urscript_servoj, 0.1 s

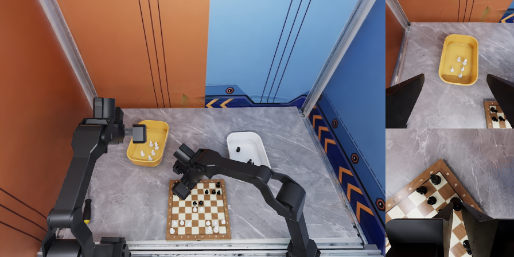R joints 53 119 91 -43 0 1, 281 72 62, 20 26 -95, 80 -60 0, 10. L joints -2 77 84 -56 -1 -2, 355 299 282, 65 0 -76, 1 -100 1, 86. Camera -128 55 878, 65 0 -76, 0 -100 0
servoj([0.9335, 2.0748, 1.5876, -0.7517, 0.0049, 0.0095]) # right
rq_move(226) # right
servoj([-0.0286, 1.3451, 1.4595, -0.9712, -0.0198, -0.0289]) # left
rq_move(0) # left

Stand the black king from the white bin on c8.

servoj([0.9321, 2.0819, 1.5740, -0.7331, -0.0017, 0.0139]) # right
rq_move(237) # right
rq_move(1) # left
